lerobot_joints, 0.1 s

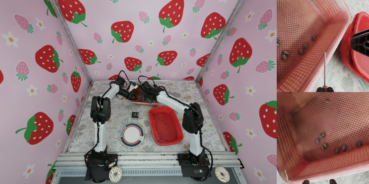R joints 41 117 104 -46 15 70, 419 1 142, 54 13 -83, -43 -81 -40, 22. L joints -12 127 106 -58 53 28, 424 78 121, -5 -81 -59, -69 -39 60, 4. Camera -124 63 878, 63 0 -77, -1 -100 0
{"right_j1.pos": 40.8, "right_j2.pos": 117.5, "right_j3.pos": 104.1, "right_j4.pos": -45.6, "right_j5.pos": 15.1, "right_j6.pos": 69.5, "right_grip.pos": 24, "left_j1.pos": -12.2, "left_j2.pos": 126.9, "left_j3.pos": 105.9, "left_j4.pos": -57.9, "left_j5.pos": 52.6, "left_j6.pos": 28.2, "left_grip.pos": 5}

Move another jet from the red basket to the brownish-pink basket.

{"right_j1.pos": 38.3, "right_j2.pos": 106.4, "right_j3.pos": 94.9, "right_j4.pos": -60.7, "right_j5.pos": 12.2, "right_j6.pos": 69.8, "right_grip.pos": 24, "left_j1.pos": -11.9, "left_j2.pos": 126.7, "left_j3.pos": 105.4, "left_j4.pos": -59.3, "left_j5.pos": 52.7, "left_j6.pos": 27.8, "left_grip.pos": 0}
